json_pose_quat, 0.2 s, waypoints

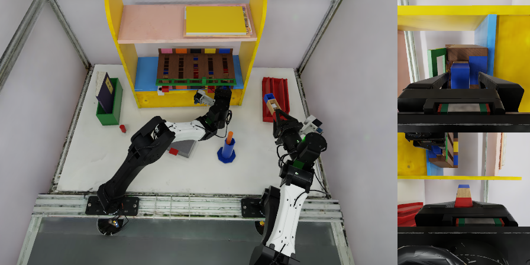R 257 -301 294, 97 26 -5, 5 1 100, 24. L 463 -136 188, 99 -17 0, 0 0 -100, 46. Camera -198 -24 969, 49 -1 -87, 1 -100 1
{"right": {"position": [0.257, -0.301, 0.294], "rotation": [0.420, 0.442, 0.575, 0.546], "gripper": 0.024}, "left": {"position": [0.463, -0.136, 0.188], "rotation": [0.455, -0.455, 0.542, -0.541], "gripper": 0.046}}

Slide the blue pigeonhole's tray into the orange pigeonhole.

{"right": {"gripper": 0.019}, "left": {"position": [0.464, -0.136, 0.194], "rotation": [0.453, -0.453, 0.544, -0.543], "gripper": 0.041}}
